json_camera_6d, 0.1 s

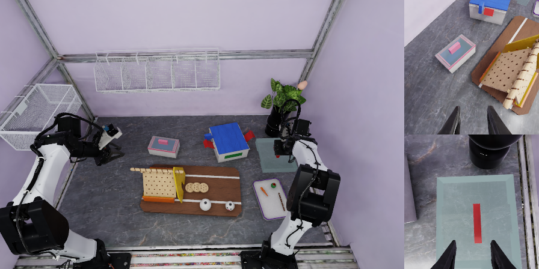R 359 64 954, 1 12 99, 100 0 -1, 40. L -321 65 804, 62 11 78, 54 66 -53, 31. Camera 881, -1 -64 -77
{"right": {"position": [0.359, 0.064, 0.954], "rotation": [-0.003, -0.993, 0.116, 1.000, -0.003, -0.007], "gripper": 0.040}, "left": {"position": [-0.321, 0.065, 0.804], "rotation": [0.571, -0.746, -0.343, 0.541, 0.656, -0.526], "gripper": 0.031}}

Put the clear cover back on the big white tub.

{"right": {"position": [0.361, 0.056, 0.969], "rotation": [-0.026, -0.998, 0.064, 0.999, -0.024, 0.021], "gripper": 0.041}, "left": {"position": [-0.321, 0.065, 0.804], "rotation": [0.571, -0.746, -0.343, 0.541, 0.656, -0.526], "gripper": 0.032}}
